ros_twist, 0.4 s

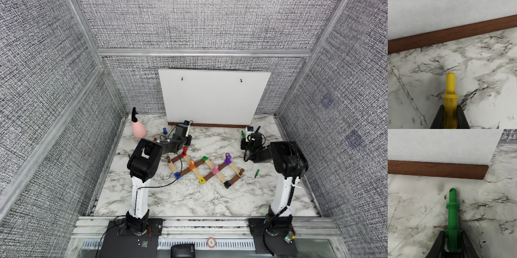R 504 -283 14, 85 3 -52, 4 -100 0, 19. L 506 106 39, 71 -22 -67, -31 -95 -2, 14. Camera -124 59 886, 64 0 -77, 0 -100 0

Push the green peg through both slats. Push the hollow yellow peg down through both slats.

right_twist: {linear: {x: -0.018, y: 0.037, z: 0.095}, angular: {x: 0.23, y: 0.14, z: 0.00}}
right_gripper: {position: 0.007}
left_twist: {linear: {x: -0.068, y: -0.021, z: 0.045}, angular: {x: 0.49, y: 0.12, z: -0.37}}
left_gripper: {position: 0.000}
